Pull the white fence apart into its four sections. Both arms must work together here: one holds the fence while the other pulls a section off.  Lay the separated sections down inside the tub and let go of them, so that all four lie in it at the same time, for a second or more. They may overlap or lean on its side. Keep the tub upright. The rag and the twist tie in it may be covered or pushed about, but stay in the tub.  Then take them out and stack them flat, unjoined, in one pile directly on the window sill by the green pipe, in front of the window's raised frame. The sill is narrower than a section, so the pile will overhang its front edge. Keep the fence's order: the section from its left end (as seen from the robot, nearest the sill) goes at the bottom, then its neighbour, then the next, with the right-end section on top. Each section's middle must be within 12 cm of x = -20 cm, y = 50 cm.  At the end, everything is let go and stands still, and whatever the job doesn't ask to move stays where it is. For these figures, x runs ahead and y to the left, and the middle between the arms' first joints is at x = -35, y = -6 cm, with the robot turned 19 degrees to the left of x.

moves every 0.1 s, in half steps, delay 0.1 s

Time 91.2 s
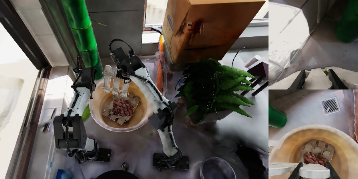C557 R493673389499585552598512482038 L425700390454571553577502564038

R551528418483534494490
R553534416483534494490
R545516435489526495490
R543518433489524495490
R540522429488524497490
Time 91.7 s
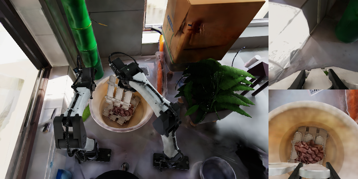C557 R498683377508592539594506466038 L425700390454571553577502564038

R540528423486524498490
R537532421484524500490
R535536422484526500490
R529542440490520499505
R522546461496514500500
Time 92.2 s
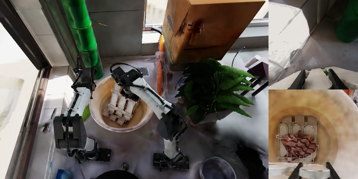C557 R503693365514595526589499454038 L425700390454571553577502564038

R524546495508508499500
R530544519514506496500
R538546532519504492500
R545556541521504488500
R553566544522504481500
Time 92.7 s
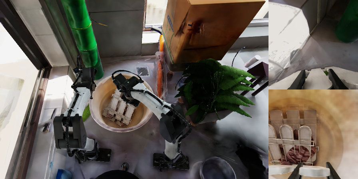C557 R503704364512596526587502451039 L425700390454571553577502564038

R554566546526502479500
R554566546530502477500
R554570546531502474500
R551568543528502477500
R549564541522504479500
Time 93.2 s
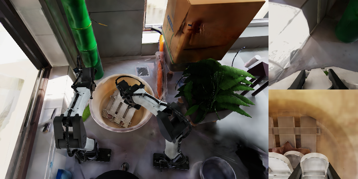C557 R506719369514593533587504451039 L425700390454571553577502564038

R546562533516504480500
R545560525514506480500
R544542517512506481500
R544524511510504481500
R543512507508504481500
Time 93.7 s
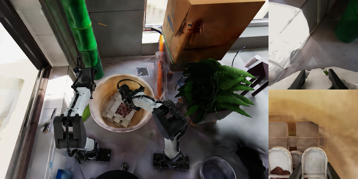C557 R507729373515591538587506452039 L425700390454571553577502564038

R545510505506506481500
R545510503506506481514
R546510501506506481507
R544510499504506481500
R544512495502506482500
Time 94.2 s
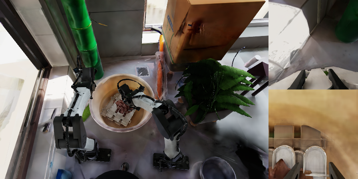C557 R507729374515590541587507452047 L425700390454571553577502564038

R543512493502504482500
R543510493500504482500
R543510493500504482500
R543482491500504482500
R543454491500504482500
R547412487500500482505 L501474508500504500490
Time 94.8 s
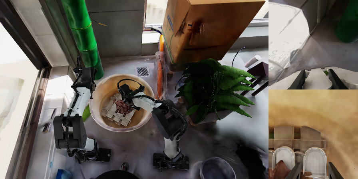C557 R507728375515590541587507452045 L425700390454571553577502564038

R550374482502496482505 L504450516498508500490
R568354464504486479500 L505412528498514502490
R584348446503478477500 L508390533498520502490
R581396449501482478500 L508428517494516501490
R586406446501476476500 L512434513490520499490
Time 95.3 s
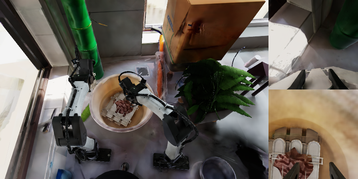C557 R509707372513589545591508459050 L425684397455568558580502560038

R590408441501470476500 L515436512484524500490
R603398430503464477540 L521410522484528500490
R612392421508458481540 L527392523488530499490
R609414417506456483525 L535406510484532500490
R603442418504456483505 L542430499478534499490
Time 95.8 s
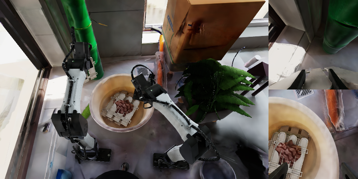C557 R522685364506584554597508477090 L427662404460566563587505549038

R588466426500458484500 L553462486472534497490
R575478433498460484500 L564482481471534495490
R546496448496470486500 L552506476473526495490
R526510461493480489500 L534518478479518494490
R513522470491488489500 L516524482485510494490
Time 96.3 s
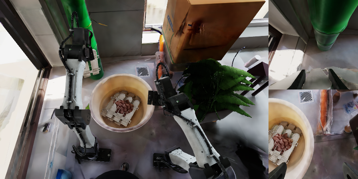C557 R536674356498580560600505496093 L434651404468571563593511535038

R513524476491494491500 L511518491489506493490
R516522480493498491500 L510514497493506493490
R516520482495498493500 L510510499495506494490
R516520482495500493500 L510508499497506494490
R516520482495500493500 L510506499499504494490
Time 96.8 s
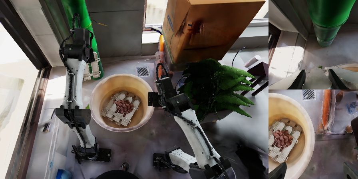C557 R536674355496581559600504501093 L435652402469574560594512533038

R518518482495500493500 L510506499499504494490
R516518482495500494500 L510506499499504494490
R516518482495500494500 L510506499499504494490
R518518482495502494500 L510506499499504494490
R518518484495502493500 L510506499499504494490
R518518484495502493500 L508506499499504494490
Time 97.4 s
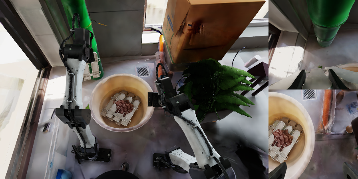C557 R535674355496581559600504502093 L435653402470574560594512532038

R518518484495502493500 L506504499499504494490
R518518482495502494500 L504500500
R518518482495502494500
R516514484495502494500
R515506486 L498496498
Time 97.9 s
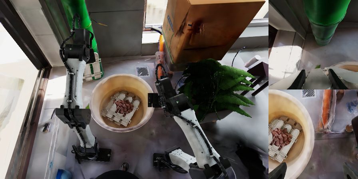C557 R536676354497582558600503501093 L437654403473575560595510530038

R515506486 L498496498
R513506486 L498496498
R513504488 L498496498
R513504488 L498496498
R513504488 L498496498
R513504488 L498496498
R513504488 L525498487496506500490
R513504490 L549502474490514499490
R511504493 L572506462484522498490
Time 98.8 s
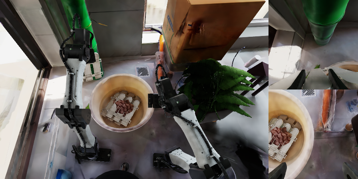C557 R536676353497582557600503501093 L438654402474576560595510529038

R509502495 L587508454482526498490
R506502497 L585506450482526498490
R506502497 L581510449482526498490
R506502497 L579512447480526498490
R506502499 L577512447480526498490
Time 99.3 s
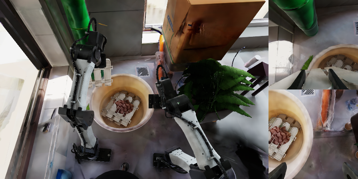C557 R537676352497582557600502501093 L455658396485583554599511511038

R506502499 L575522447478526499490
R506502499 L571532448476528499490
R506502499 L559538455476526499490
R506502499 L553556454472528499490
R504500500 L547566452472528501490
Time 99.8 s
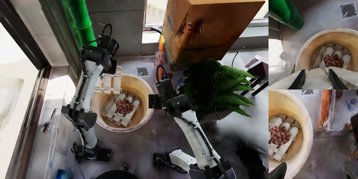C557 R537677352497583556600502501093 L469662388495589546599510492038

L541562453474528501490
L541554457480528498490
L542552463485530496490
L539548467487528495490
L541554469485530496490
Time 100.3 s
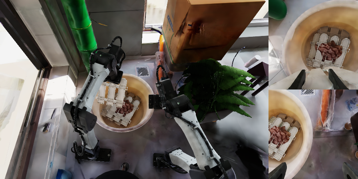C557 R537677352498583556600502501093 L476677380499596528596509474038

L543558471485532494490
L535546474487526495490
L535542474487526495490
L535540474489526495490
L528554477491520495505
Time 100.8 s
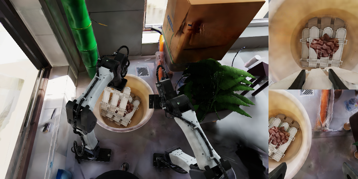C557 R538677352499582557600501501093 L482688375504598518591504458038

L518562482494514497500
L519556506503506494500
L525550527513504490500
L533550543519502488500
L536556552524502485500
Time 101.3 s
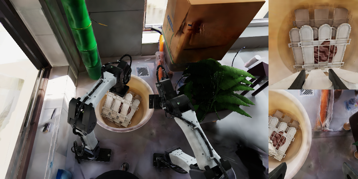C557 R538677352499582557600501501093 L484702373506599513588501452038

L537564556526502485500
L535570556529502487500
L533570557531502486500
L533570557531502486500
L530562553527502489500
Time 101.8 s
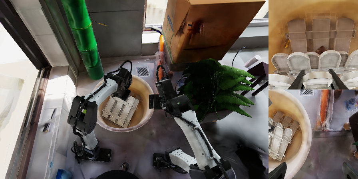C557 R538677352499582557600501501093 L488717378513597521588499452039

L528554551523500489500
L525552545517500492500
L522558536513500494500
L517544526510500497500
L512528521508500499500
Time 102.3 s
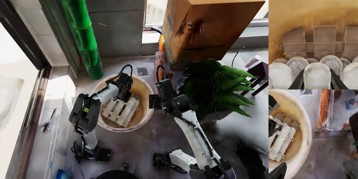C557 R538677352499582557600501501093 L490727383516594530588500452038

L512518515
L509518511
L507520505500500500514
L506522503498500502507
L504522500
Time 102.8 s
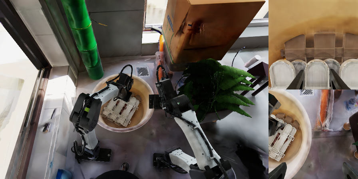C557 R538677352499582557600501501093 L491727385518592533588500452045

L502522496
L502520496
L502520496
L502520496
L502494496
L502468496
L494448483
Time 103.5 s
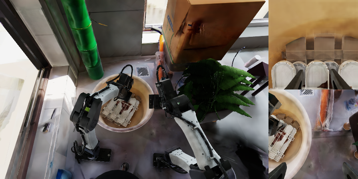C557 R538677352499582557600501501093 L491728386518593533587500452045

L487434471
L474452449496500502504
L467466437
L470488445494500503500
L467510441491500505500
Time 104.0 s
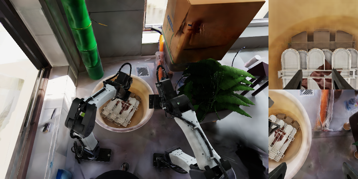C557 R538677352499582557600501501093 L489720381519592534587500452048

L470514449491500505500
L470512449493500505500
L476500463
L478498468
L480502470
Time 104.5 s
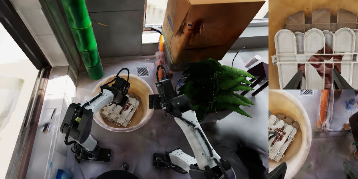C557 R538677352499582557600501501093 L485722373517594531587500451048

L481504472
L483502476
L484500480
L484500482
L486498485
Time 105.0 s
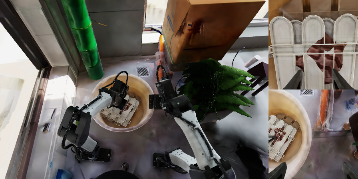C557 R538677352499582557600501501093 L483724368516594529587500451048

L489496491
L492492497
L494492499
L494492499
L494492499
L494492499
L494492499
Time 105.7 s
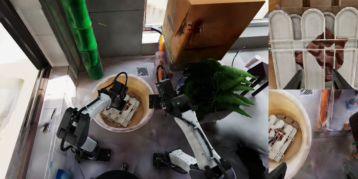C557 R538677352499582557600501501093 L482725367516594529587500451048

L496494498
L496498498
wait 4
L496506498
L492512501
L492512501
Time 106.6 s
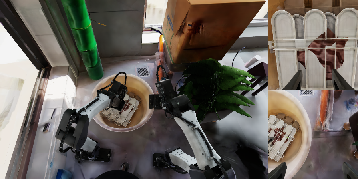C557 R538677352499582557600501501093 L481724367516594530587501451048

L498514502
L504514504
L504516504
L506518503
L506522503
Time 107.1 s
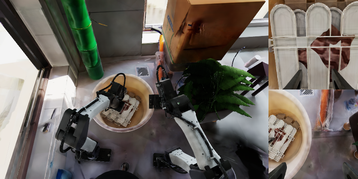C557 R538677352499582557600501501093 L480726367516594530587501452048

L506522501
L508526501
L508528501
L506530501
L504530502
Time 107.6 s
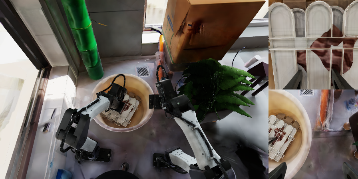C557 R538677352499582557600501501093 L480728367516594531587501452048

L504532502
L506534497494500503500
L500500500500500500500
L500500500
hold
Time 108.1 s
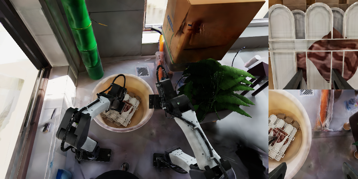C557 R538677352499582557600501501093 L481729368517593533587501452048

hold
hold
L502504498498500500476
L502508498498500500476
L500482498498500500487
L500458498498500500488
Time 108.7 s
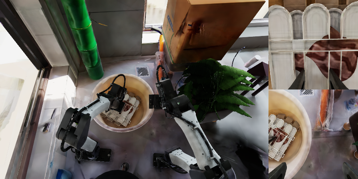C557 R538677352499582557600501501093 L481729368517593533587501452038

L494416503498494502488
L491378513500490502490
L476354521500482502490
L455356515496474504490
L418380503491468507490
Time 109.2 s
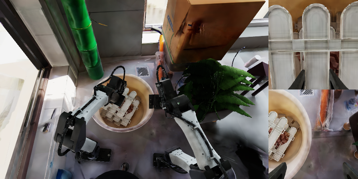C557 R538677352499582557600501501093 L481711372517592536589501454038

L393402494487466508490
L384436489487470508490
L394456488489478505490
L408470490492486503490
L441474493496494502490
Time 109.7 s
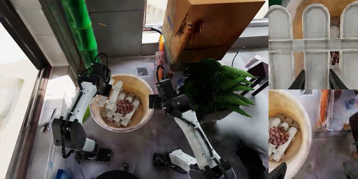C557 R538677352499582557600501501093 L460696375507594534597502474038

L446476500498496498490
L442476505500496496490
L427478510502492496490
L445482510502494496490
L449490512500496496490
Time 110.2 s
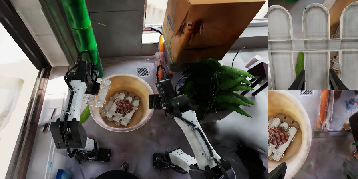C557 R538677352499582557600501501093 L444693375502594534599503484038

L445496514498496496490
L428498518497494494490
L443496514500496496490
L447496516502496496490
L443496516502496496490
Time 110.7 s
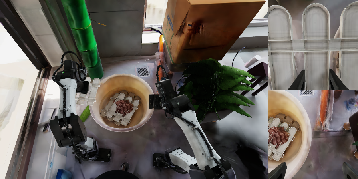C557 R538677352499582557600501501093 L430693376500594533600503492038

L428498522501492494490
L440500521502494496490
L444502520504496496490
L442500523504496496490
L425498529506492495490
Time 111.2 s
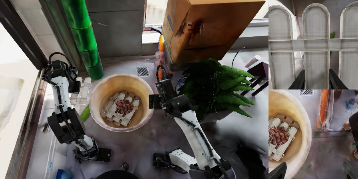C557 R538677352499582557600501501093 L417694377499595532600502499038

L438498525506492495490
L446500524506494497490
L453500526508496497490
L447498530508496497490
L447500526508494497490
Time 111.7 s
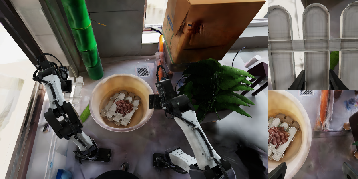C557 R538677352499582557600501501093 L405696378497595532600501506038

L455498527508496499490
L467496526508498499490
L473496527508498499490
L475496527508498497490
L475498525508498497490
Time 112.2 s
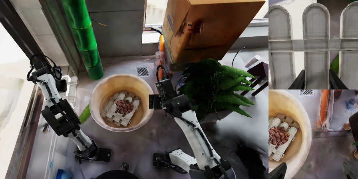C557 R538677352499582557600501501093 L398696379495594533599501510038

L475498525508498497490
L476498523508500499490
L479496525508500499490
L485496524508500499490
L487494524508502499490
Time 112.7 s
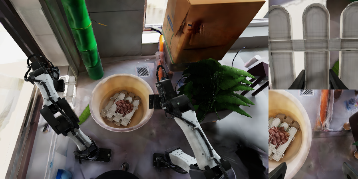C557 R538677352499582557600501501093 L394697379495594533599501513038

L491496523506502497490
L490496521506502497490
L492496521506502497490
L496498519506502497490
L496498519506502497490
